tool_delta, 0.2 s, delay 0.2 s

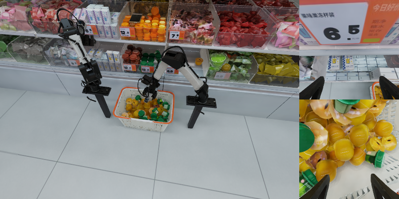R -21 963 794, -27 96 1, -91 -26 34, 73. L -437 512 945, 14 55 82, 99 -1 -17, 94. Camera 1198, -1 78 63, 100 1 0

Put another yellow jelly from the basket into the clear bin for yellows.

R513483540505506503501 L500500500500500500500
